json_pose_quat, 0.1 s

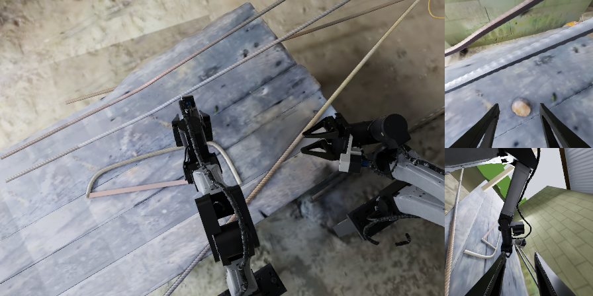R 230 -67 255, 34 94 10, 50 -27 82, 44. L 496 109 62, 79 -26 -56, -34 -94 -3, 61. Camera 64 263 1253, 25 -15 -96, -51 -86 0
{"right": {"position": [0.230, -0.067, 0.255], "rotation": [0.093, -0.304, -0.598, -0.735], "gripper": 0.044}, "left": {"position": [0.496, 0.109, 0.062], "rotation": [0.066, 0.868, -0.158, 0.465], "gripper": 0.061}}

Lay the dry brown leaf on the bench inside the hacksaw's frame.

{"right": {"position": [0.214, -0.063, 0.283], "rotation": [-0.039, -0.122, -0.642, -0.756]}, "left": {"position": [0.499, 0.108, 0.065], "rotation": [0.069, 0.865, -0.161, 0.471]}}
